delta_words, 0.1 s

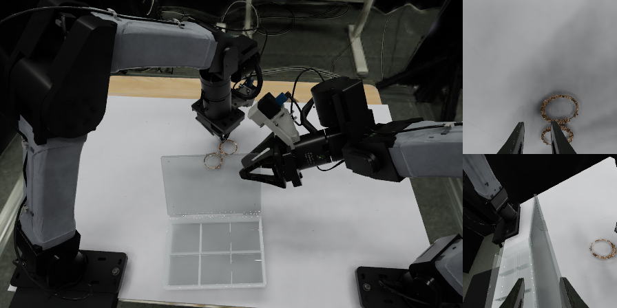R 21 447 256, -92 38 -6, 13 45 88, 38. L -38 546 401, -1 100 -1, 73 0 -69, 29. Camera 579, -2 84 54, 100 2 0

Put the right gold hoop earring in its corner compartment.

R right 0 close 1 L right 0 tipaway 0 close 1
